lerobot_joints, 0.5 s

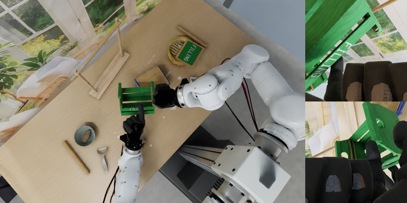R joints -38 -53 38 -133 -53 -20 74, 378 -49 335, 9 -27 -96, -72 -68 12, 26, tips -6 -134 177, 0 -180 182, 3 -140 115, 13 -136 104, 23 -130 90. L joints 45 -37 6 -90 59 43 67, 428 70 245, 61 -66 -44, 28 -34 90, 44, tips -36 123 185, -33 189 186, -9 137 114, 2 136 103, 13 133 91. Camera 287 129 1130, 12 -16 -98, -75 -66 1
{"right_j1.pos": -38.3, "right_j2.pos": -53.3, "right_j3.pos": 37.6, "right_j4.pos": -133.2, "right_j5.pos": -53.1, "right_j6.pos": -20.1, "right_j7.pos": 73.8, "right_grip.pos": 27, "right_thumb_x.pos": -5.9, "right_thumb_y.pos": -134.4, "right_thumb_z.pos": 176.9, "right_index_x.pos": 0.0, "right_index_y.pos": -180.2, "right_index_z.pos": 181.9, "right_middle_x.pos": 3.4, "right_middle_y.pos": -139.5, "right_middle_z.pos": 114.5, "right_ring_x.pos": 12.7, "right_ring_y.pos": -136.3, "right_ring_z.pos": 103.7, "right_little_x.pos": 22.7, "right_little_y.pos": -130.2, "right_little_z.pos": 90.5, "left_j1.pos": 44.6, "left_j2.pos": -37.4, "left_j3.pos": 6.5, "left_j4.pos": -90.3, "left_j5.pos": 58.7, "left_j6.pos": 43.4, "left_j7.pos": 66.6, "left_grip.pos": 47, "left_thumb_x.pos": -36.5, "left_thumb_y.pos": 122.7, "left_thumb_z.pos": 185.0, "left_index_x.pos": -33.3, "left_index_y.pos": 188.9, "left_index_z.pos": 186.4, "left_middle_x.pos": -8.7, "left_middle_y.pos": 136.8, "left_middle_z.pos": 113.8, "left_ring_x.pos": 2.0, "left_ring_y.pos": 135.7, "left_ring_z.pos": 103.1, "left_little_x.pos": 12.9, "left_little_y.pos": 132.6, "left_little_z.pos": 90.6}

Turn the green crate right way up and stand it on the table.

{"right_j1.pos": -35.4, "right_j2.pos": -57.2, "right_j3.pos": 36.3, "right_j4.pos": -126.6, "right_j5.pos": -50.7, "right_j6.pos": -22.6, "right_j7.pos": 74.8, "right_grip.pos": 31, "right_thumb_x.pos": -5.0, "right_thumb_y.pos": -134.8, "right_thumb_z.pos": 176.7, "right_index_x.pos": 0.1, "right_index_y.pos": -180.1, "right_index_z.pos": 181.8, "right_middle_x.pos": 3.4, "right_middle_y.pos": -139.5, "right_middle_z.pos": 114.5, "right_ring_x.pos": 12.8, "right_ring_y.pos": -136.3, "right_ring_z.pos": 103.7, "right_little_x.pos": 22.6, "right_little_y.pos": -130.2, "right_little_z.pos": 90.4, "left_j1.pos": 44.8, "left_j2.pos": -37.4, "left_j3.pos": 6.2, "left_j4.pos": -90.3, "left_j5.pos": 58.9, "left_j6.pos": 43.3, "left_j7.pos": 66.5, "left_grip.pos": 27, "left_thumb_x.pos": -36.9, "left_thumb_y.pos": 123.0, "left_thumb_z.pos": 184.9, "left_index_x.pos": -34.0, "left_index_y.pos": 189.6, "left_index_z.pos": 186.5, "left_middle_x.pos": -8.7, "left_middle_y.pos": 136.8, "left_middle_z.pos": 113.8, "left_ring_x.pos": 2.0, "left_ring_y.pos": 135.7, "left_ring_z.pos": 103.1, "left_little_x.pos": 12.9, "left_little_y.pos": 132.6, "left_little_z.pos": 90.6}
